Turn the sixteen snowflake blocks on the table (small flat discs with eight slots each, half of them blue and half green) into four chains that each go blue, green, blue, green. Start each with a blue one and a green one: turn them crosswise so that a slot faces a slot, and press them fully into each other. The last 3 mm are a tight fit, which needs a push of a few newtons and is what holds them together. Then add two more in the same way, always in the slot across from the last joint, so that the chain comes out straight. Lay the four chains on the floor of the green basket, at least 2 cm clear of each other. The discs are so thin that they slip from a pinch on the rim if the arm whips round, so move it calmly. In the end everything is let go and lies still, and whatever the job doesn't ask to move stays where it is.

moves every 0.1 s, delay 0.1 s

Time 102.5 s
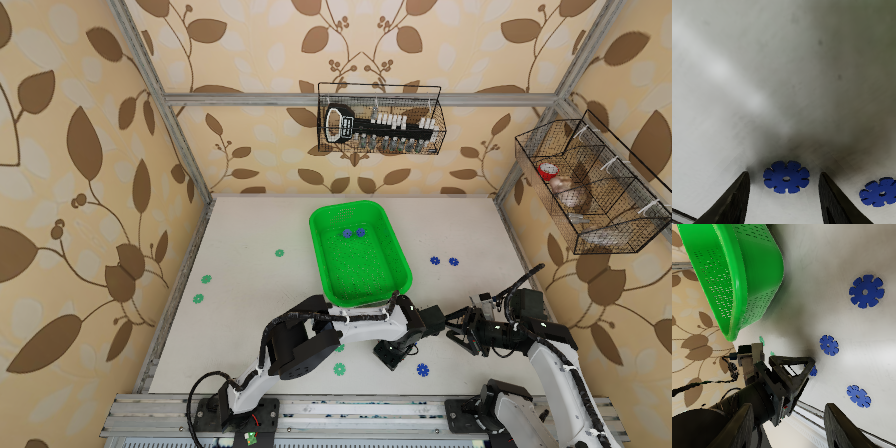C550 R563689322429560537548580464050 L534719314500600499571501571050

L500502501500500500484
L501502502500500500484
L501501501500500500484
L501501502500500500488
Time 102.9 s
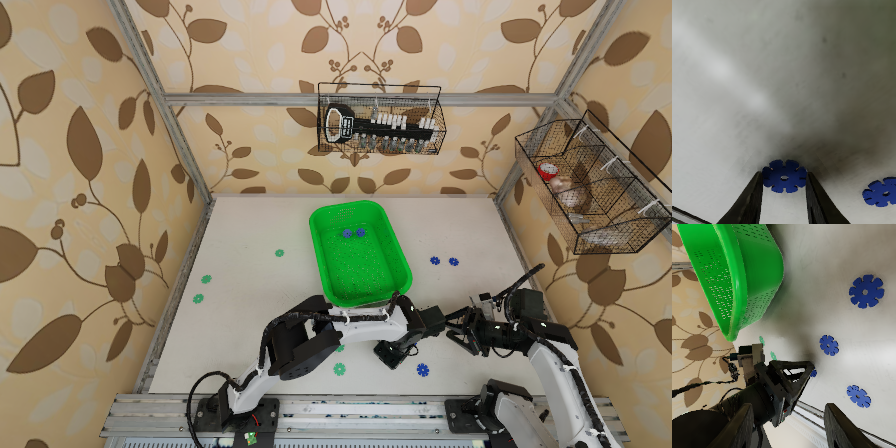C550 R563689322429560537548580464050 L533719313499600499571501570032

L501501502500500500489
L501501502500500500492
L502501502
L502501502
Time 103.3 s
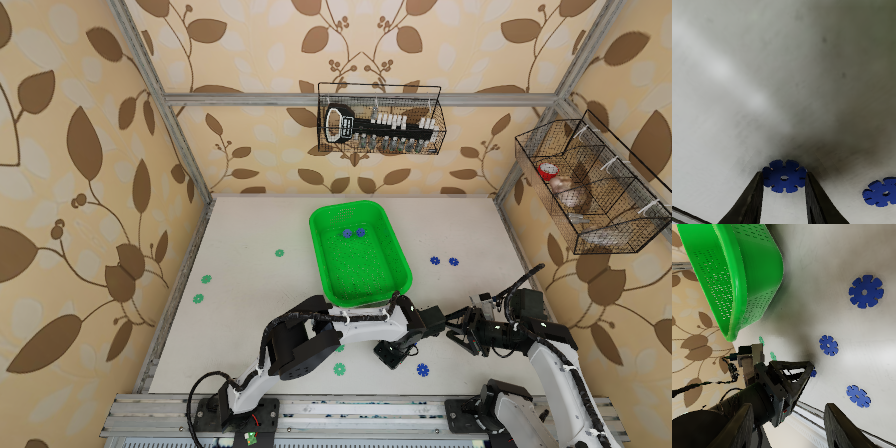C550 R563689322429560537549580464050 L533719313499600499571501570031

L502501502
L502498502
L502494502
L502492502
L502489502
L501480500501500498490
L499472497502501497490
L494461497506503491490
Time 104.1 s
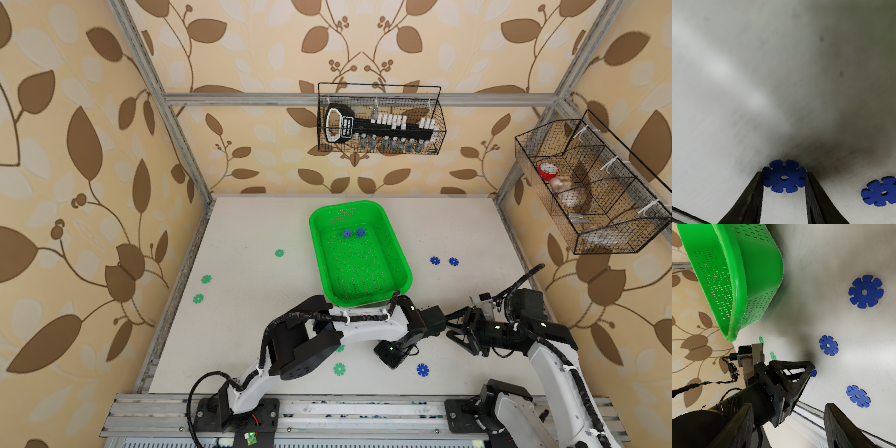C550 R563689322429560537549580464050 L534719313499600499571501570031

L489449496510504485490
L484439500513506480490
L488435507515507476490
L490440514516508475490
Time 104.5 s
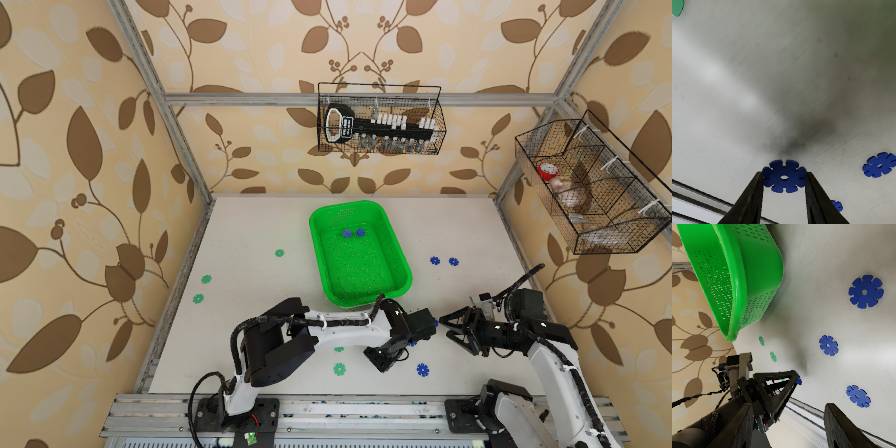C550 R563689322429560537549580464050 L528711312509599506573489568031

L488448518516508475490
L487452523516509476490
L487451528517509475490
L491451531518509474490
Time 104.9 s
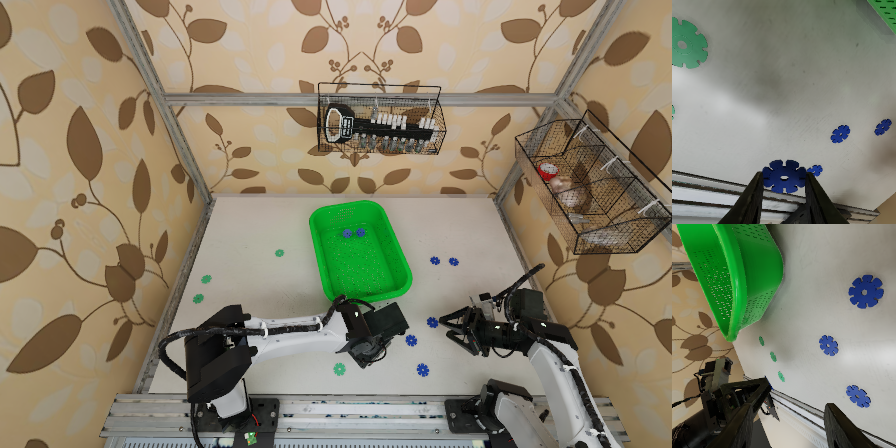C550 R563689322429560537549580464050 L520700316532593518572464559031

L492451531518510474490
L494453531517511473490
L496454530517512474490
L502459521514511478490
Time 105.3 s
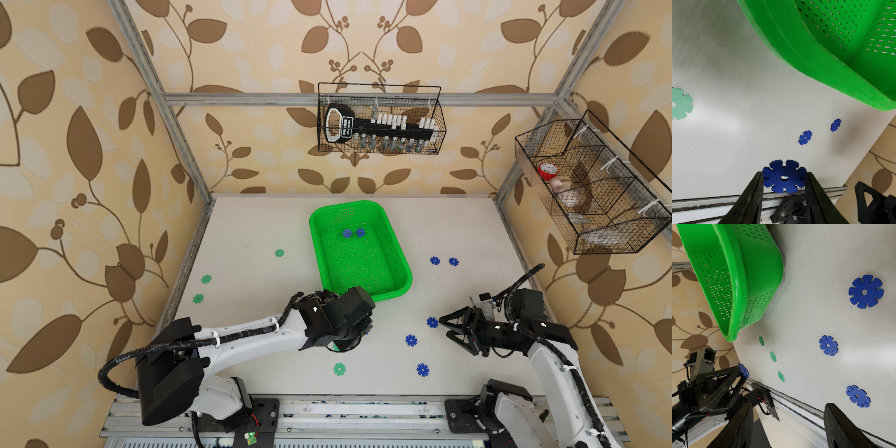C550 R563689322429560537549580464050 L514694325548583528566445552031

L505460518513511481490
L506462516512511482490
L503464516511510483490
L502465514511508485490
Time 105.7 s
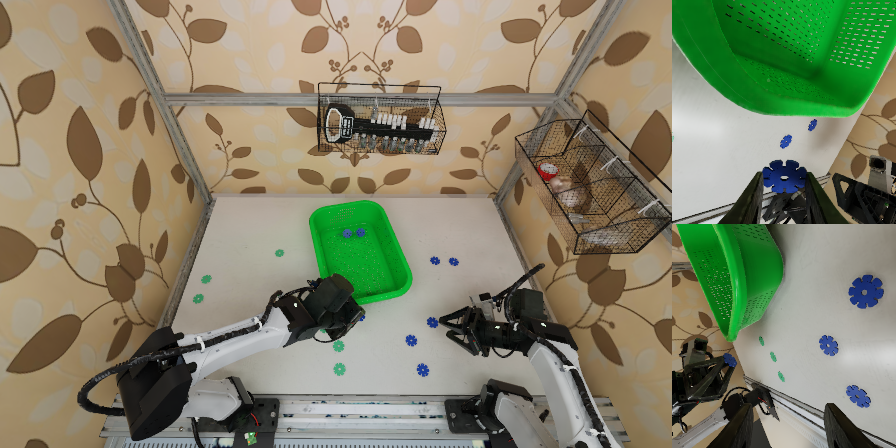C550 R563689322429560537549580464050 L511691333559574532560433543031

L505467511510508487490
L506469509509507489490
L506472509507506490490
L506474506507505492490
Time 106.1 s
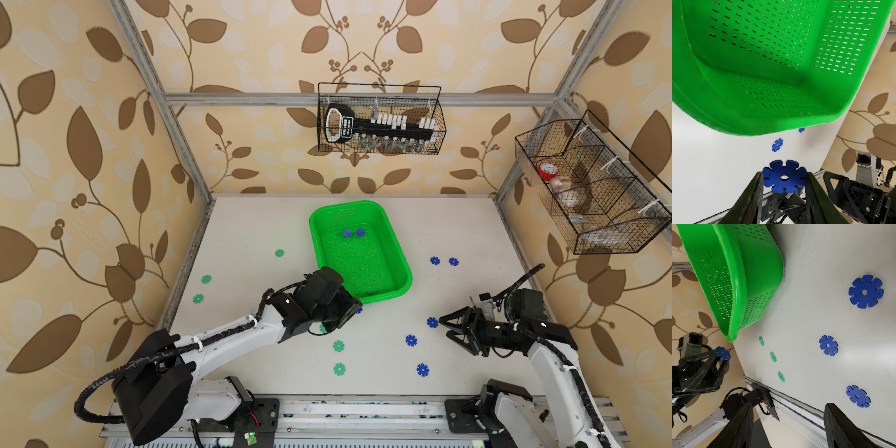C550 R563689322429560537549580464050 L510689336564570532558429540031

L506477502506504493490
L506480498506504493490
L506481496505504493490
L505482495505504494490
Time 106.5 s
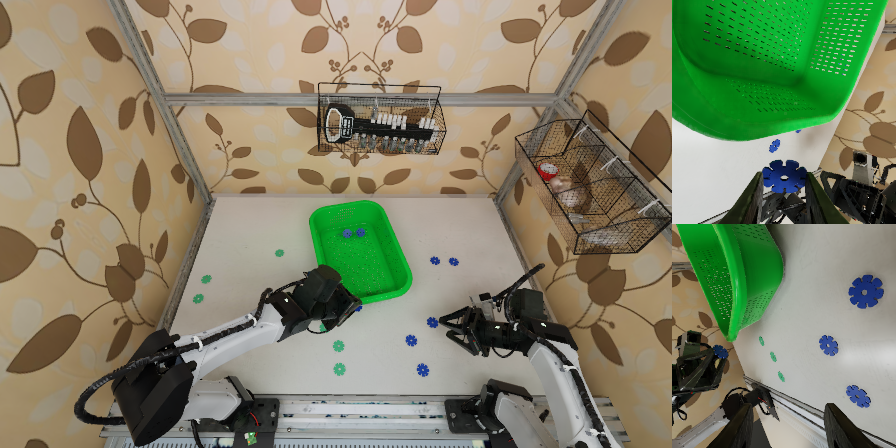C550 R563689322429560537549580464050 L510689337565569533557428539031

L506478497505503493490
L507475498506503493490
L507474499506503492490
L506474500506503493490
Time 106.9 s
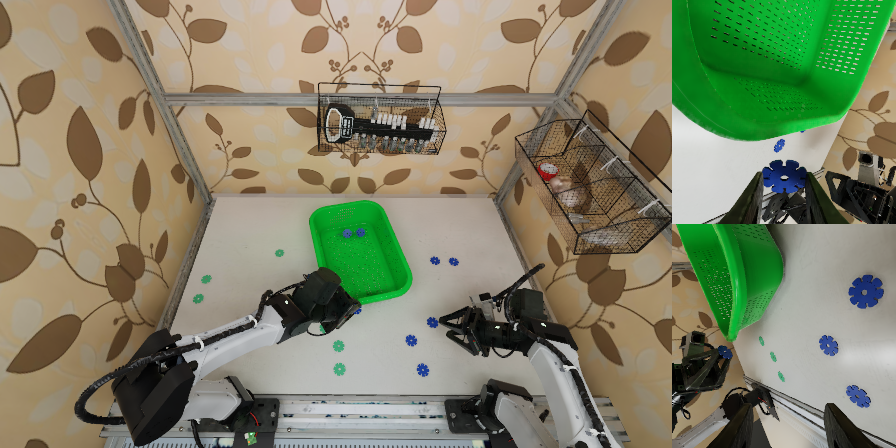C550 R563689322429560537549580464050 L510690336564570532558428539031

L506474500506503493490
L506474500506503493490
L506476500505503493490
L505483500504502495490
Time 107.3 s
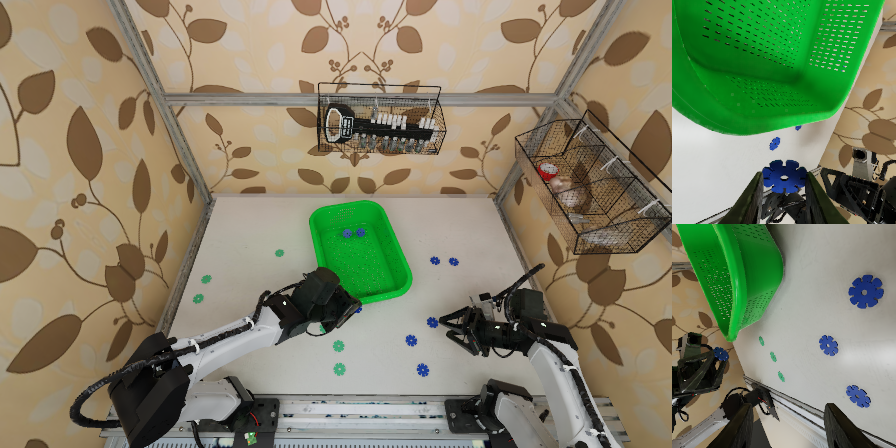C550 R563689322429560537549580464050 L510687336567567533556426537031

L504490500502502497490
L503495501
L502497501
L502497501
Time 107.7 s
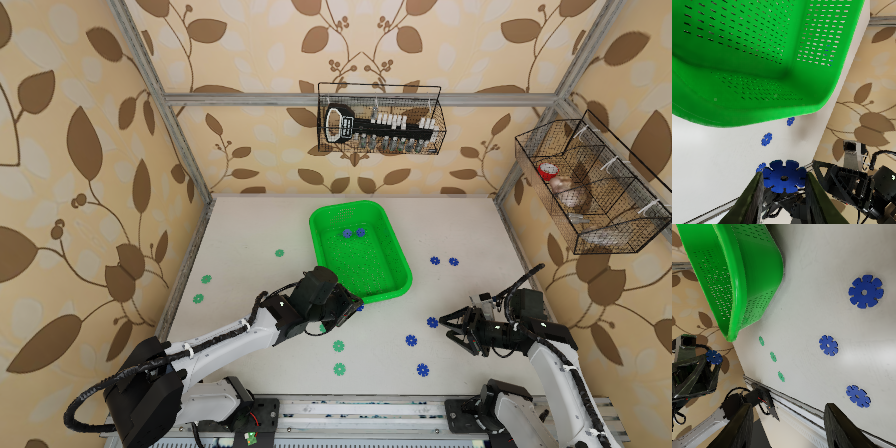C550 R563689322429560537549580464050 L511685335569564533554423534031

L501497502
L501497502
L501497502
hold
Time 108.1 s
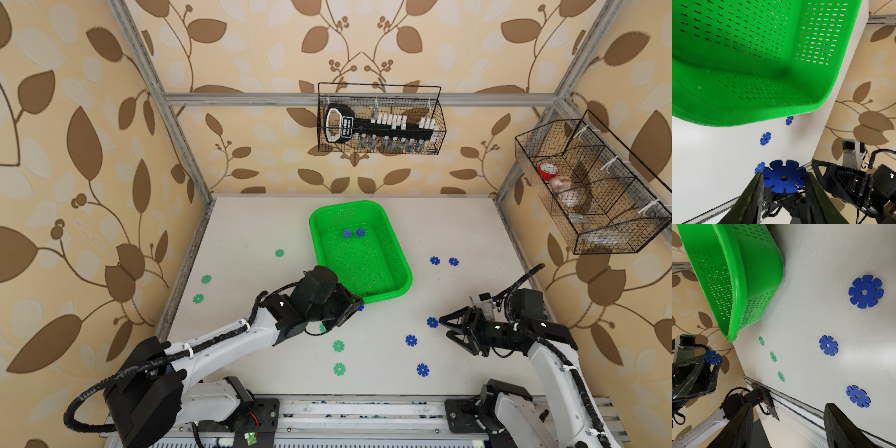C550 R563689322429560537549580464050 L511684335570564533554423534031

hold
hold
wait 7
R494496499 L494501501
R488492498 L490501501
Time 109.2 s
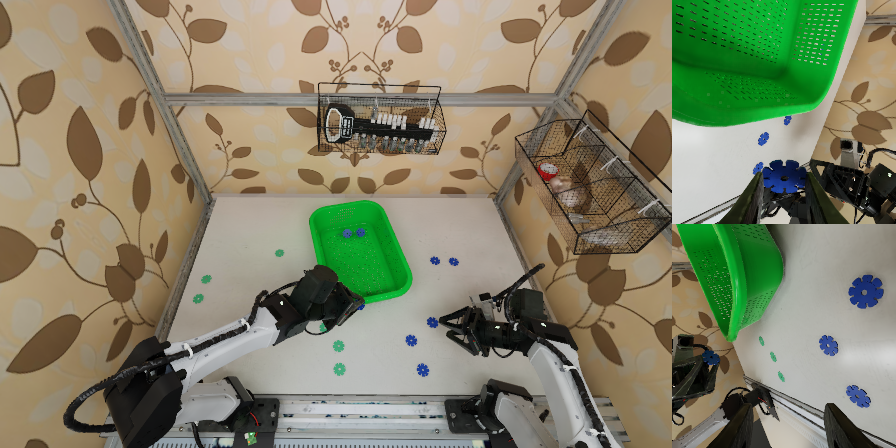C550 R563689322429560537548580464050 L512684336570563533554423533031

R476494494498500495500 L482500501
R467499493494502491500 L475499501
R472503496493504490500 L477501498
R476507502492510488500 L474505495498502502490
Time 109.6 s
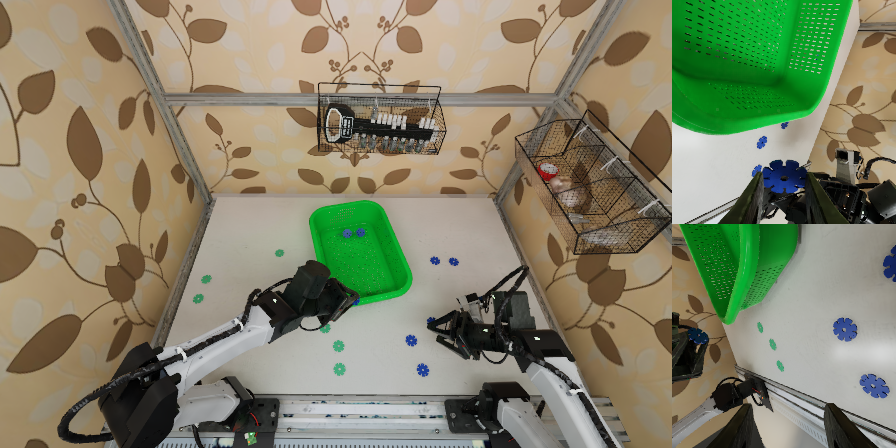C550 R553687317429564530556577470050 L508681338570561536552421533031

R477511507492514485500 L470511493497502503490
R472510506494512485500 L467512493496502503490
R470507510496513484500 L468512492496503503490
R467502515498514485500 L470511490496504502490
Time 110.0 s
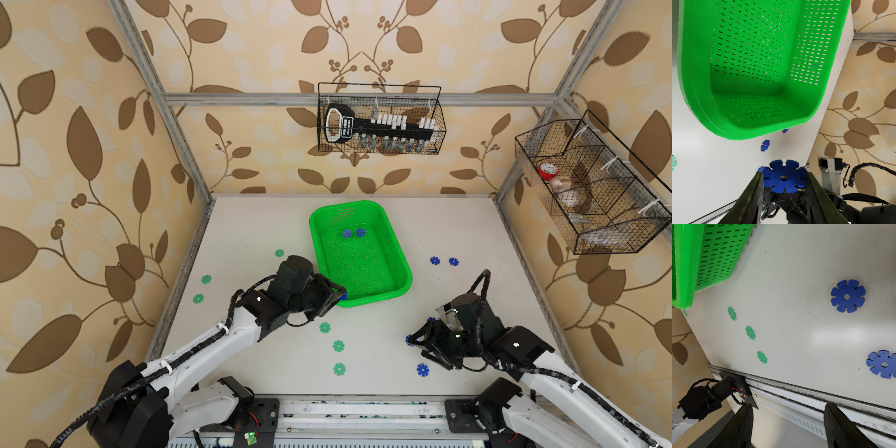C550 R544693311441578519569562462050 L499679341570561537551421533031

R466498515500513487500 L473512490496504502490
R463499512500511487500 L476512488496504502490
R462502509500510487500 L481512488496504502490
R462501508500509488500 L483513488496504502490
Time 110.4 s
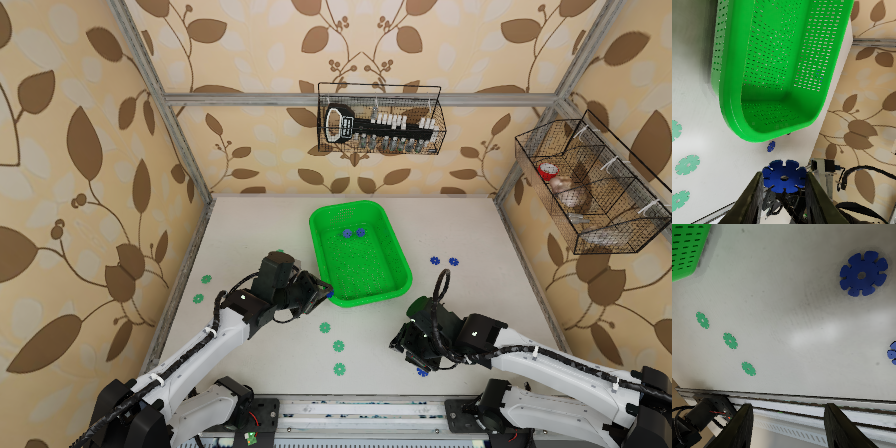C550 R533698310458590514578544456050 L491678342570561538552421533031

R462505505499508488500 L489513488496504501490
R463507502498507487500 L494513488496503501490
R466508500497506486500 L497512488496503501490
R467511497496505484500 L497512489496502501490
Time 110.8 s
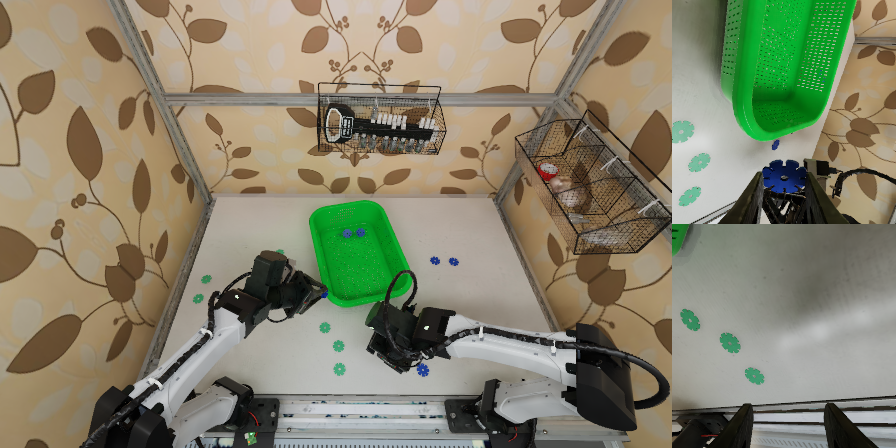C550 R519702309471595510583530452050 L488679341570561536553421532031

R469514496496505483500 L497512489496502501490
R472515494495504483500 L497511490496501501490
R476517494496503484500 L497509492496501501490
R483516495497503486500 L498506496
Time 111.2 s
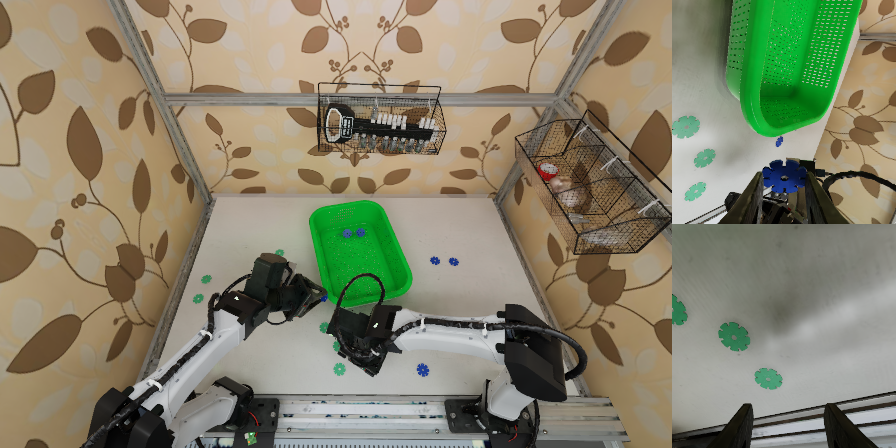C550 R505708307487599503585513450050 L488681339570563534554422533031

R487514495498503488500 L499503498
R491512495498502489500 L500502499
R494508496499502490500
R497508497499502493500
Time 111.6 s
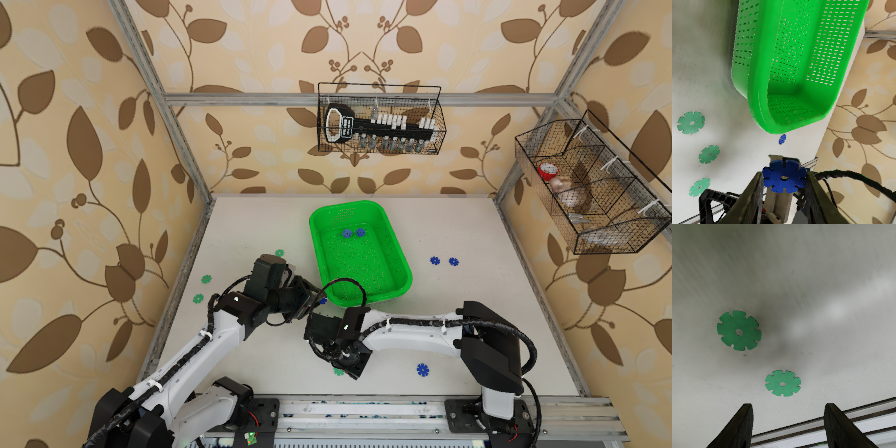C550 R499712306494600501586506449050 L488681339570563533554423534031

R500508497500502494500
R502509498500501495500
R500509498500501496500
R498509498501501497500
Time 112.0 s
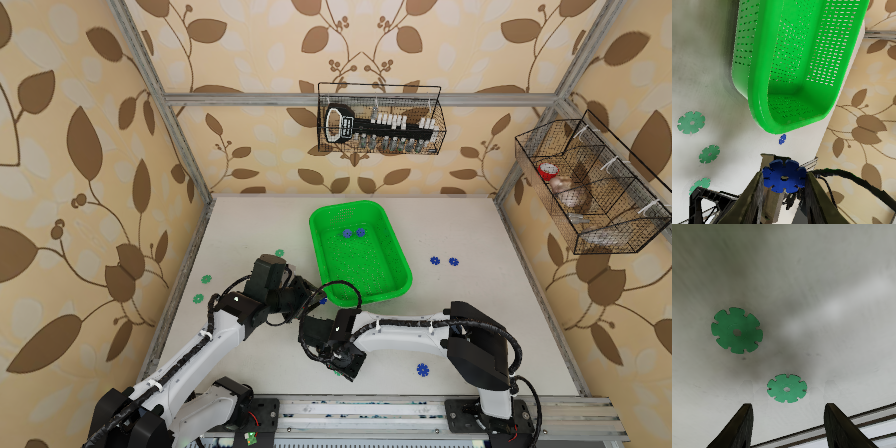C550 R498715306497600500586502448050 L488681339570564533554423534031

R496508498
R496507498
R498505499
R499503501
